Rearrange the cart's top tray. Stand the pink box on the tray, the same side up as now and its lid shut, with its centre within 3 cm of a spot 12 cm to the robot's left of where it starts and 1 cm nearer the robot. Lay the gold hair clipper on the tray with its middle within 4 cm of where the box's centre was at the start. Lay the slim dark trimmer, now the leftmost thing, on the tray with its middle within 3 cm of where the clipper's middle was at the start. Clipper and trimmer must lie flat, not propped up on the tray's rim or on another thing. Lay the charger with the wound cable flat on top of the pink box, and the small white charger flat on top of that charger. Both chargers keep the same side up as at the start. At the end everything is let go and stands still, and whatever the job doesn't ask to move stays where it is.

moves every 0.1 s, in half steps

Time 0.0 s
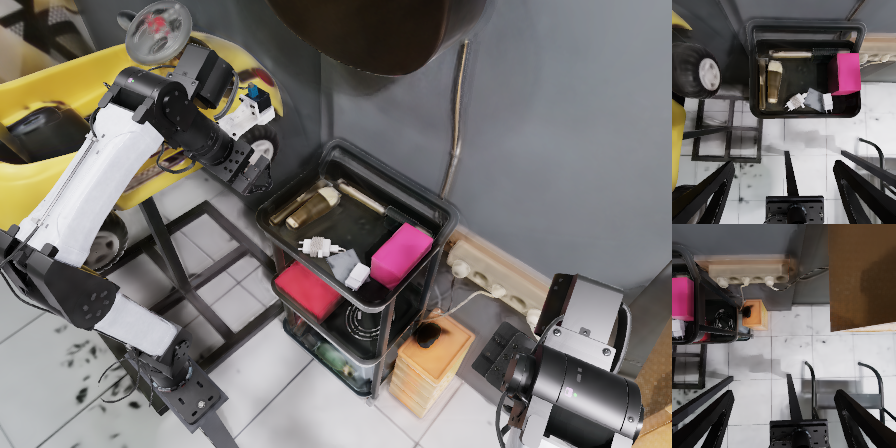C551 R563644304532588534573500432095 L464643393532588535575499433095

L516518508500510500466
L530536518502522499466
L552580531500542503482
L569610541496558505500
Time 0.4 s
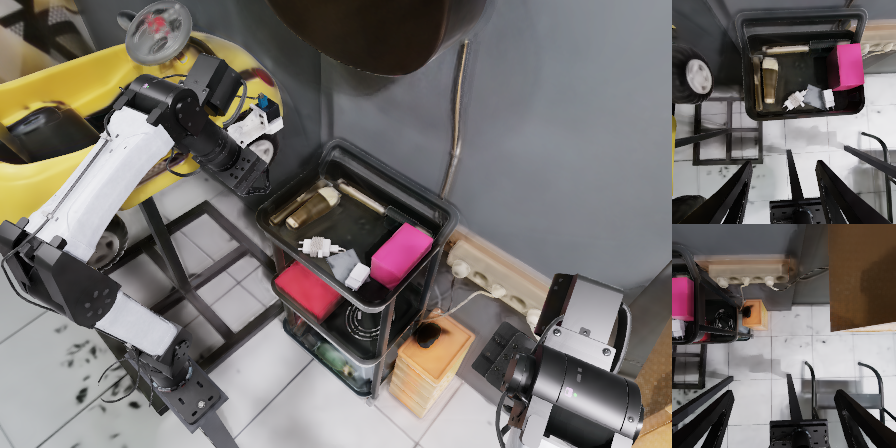C551 R563644304532588534573500432095 L467651395533590529568499427061

L580632546497570510500
L584640545498576511500
L582640542504580512500
L579640542505582514500
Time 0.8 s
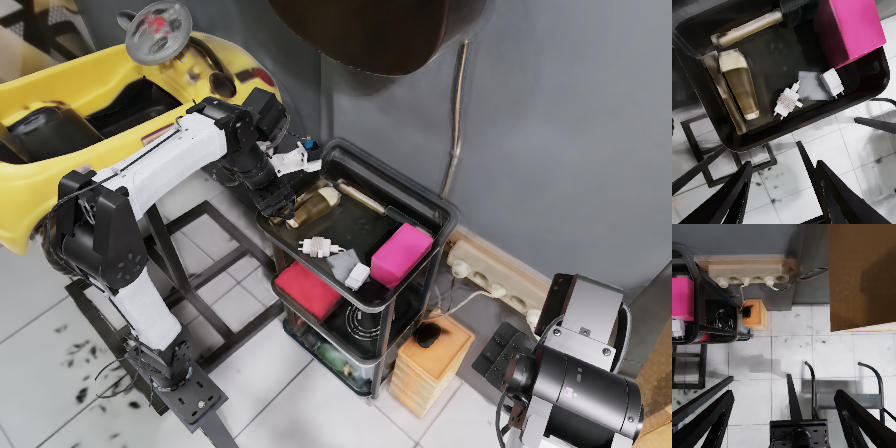C551 R563644304532588534573500432095 L477676401530595511539498408061

L577638538505582514500
L572636535505580514500
L556608523503568510500
L542576517503556508500
